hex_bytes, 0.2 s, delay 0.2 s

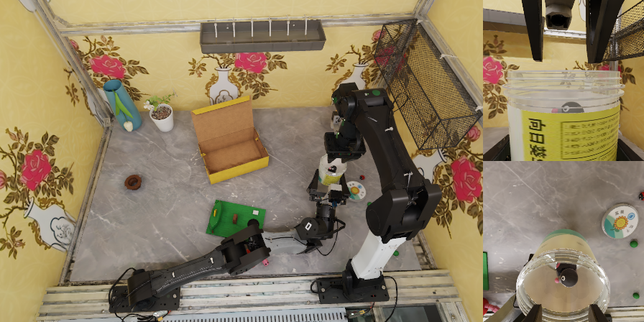R 269 688 455, 0 100 4, 100 0 -3, 35. L 266 767 447, 16 -40 90, 99 2 -17, 72. Camera 919, -1 84 55, 100 2 0

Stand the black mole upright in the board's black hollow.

80A7F78477FC80D8009E68008008008008008004E0
